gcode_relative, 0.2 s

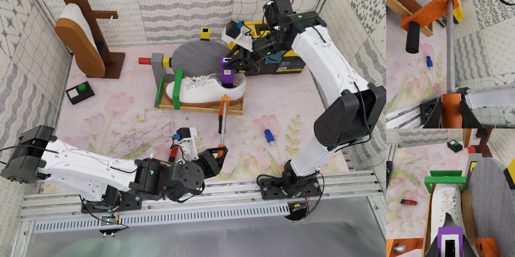R 325 -107 290, 15 78 -60, 98 -18 2, 24. L 63 -59 215, 60 -74 -30, -15 -47 87, 21. Camera -192 26 833, 48 -2 -88, -7 -100 -2

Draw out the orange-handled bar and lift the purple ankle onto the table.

T1 G91 G1 X1.1 Y0.4 Z24.5 A0.0 B-0.1 C0.0 S0.0
T2 G91 G1 X-0.2 Y0.3 Z-5.2 A-0.2 B-2.0 C0.1 S0.0
